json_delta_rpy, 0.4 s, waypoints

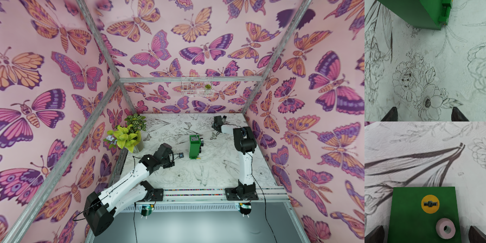R 548 -292 18, 59 -39 -70, -55 -83 0, 91. L 198 146 141, 45 -35 -82, -89 -23 -39, 56. Camera -114 77 889, 65 0 -76, -1 -100 0

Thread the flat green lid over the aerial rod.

{"right": {"position": {"x": 2.4, "y": -0.2, "z": -1.0}, "rotation": {"roll": 0.4, "pitch": 0.0, "yaw": 0.3}, "grip": 1.00}, "left": {"position": {"x": 0.1, "y": 0.8, "z": 0.4}, "rotation": {"roll": 0.2, "pitch": -0.1, "yaw": 0.1}, "grip": 0.61}}
